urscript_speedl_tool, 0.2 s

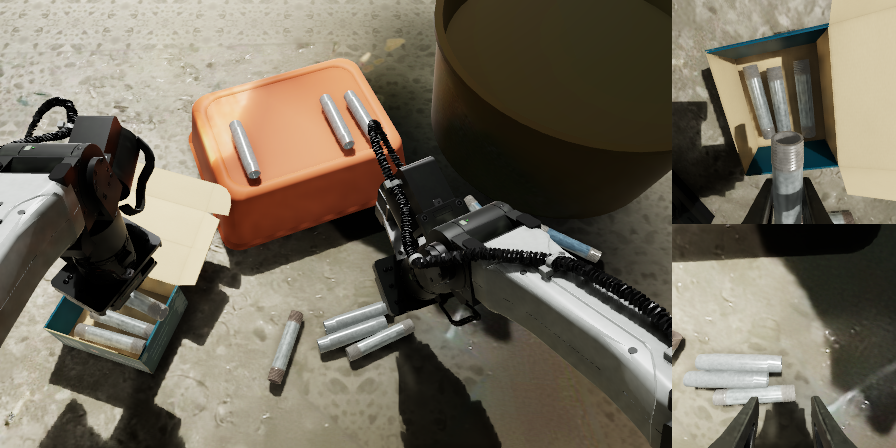R 96 633 285, -13 95 27, 94 3 35, 38. L -250 596 260, -15 99 2, 45 5 89, 20. Camera 720, 1 86 51, 100 -1 0

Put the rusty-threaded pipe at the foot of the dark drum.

speedl(in_tool([-0.005, -0.084, -0.002, -0.08, -0.07, 0.30]), a=5) # right
rq_move(150) # right
speedl(in_tool([0.040, -0.029, 0.048, 0.01, 0.01, -0.24]), a=5) # left
rq_move(255) # left
